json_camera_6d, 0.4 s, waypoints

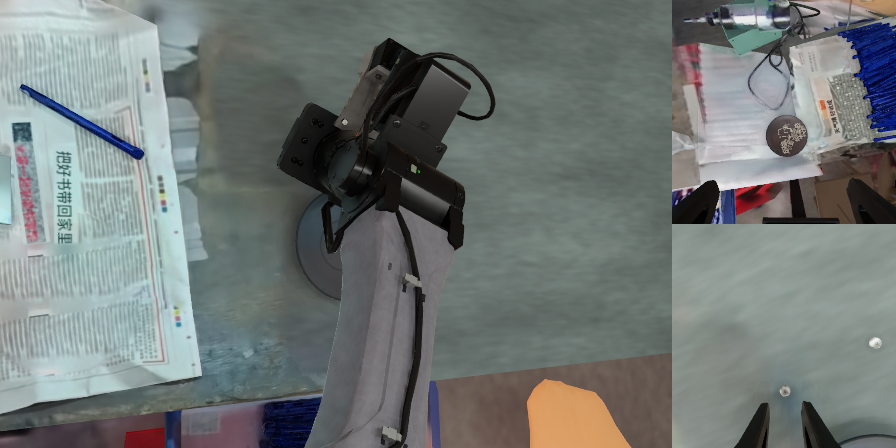R -15 -76 760, -25 -24 94, 85 41 33, 26. L -568 35 193, -31 -32 90, 91 16 38, 92. Camera 715, 40 -13 -91
{"right": {"position": [-0.015, -0.076, 0.760], "rotation": [0.464, -0.880, -0.099, 0.849, 0.410, 0.334], "gripper": 0.026}, "left": {"position": [-0.568, 0.035, 0.193], "rotation": [0.266, -0.934, -0.238, 0.912, 0.163, 0.377], "gripper": 0.092}}

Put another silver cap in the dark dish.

{"right": {"position": [-0.024, -0.079, 0.778], "rotation": [0.470, -0.879, -0.081, 0.849, 0.424, 0.316], "gripper": 0.026}, "left": {"position": [-0.568, 0.035, 0.193], "rotation": [0.265, -0.934, -0.239, 0.912, 0.163, 0.377], "gripper": 0.092}}
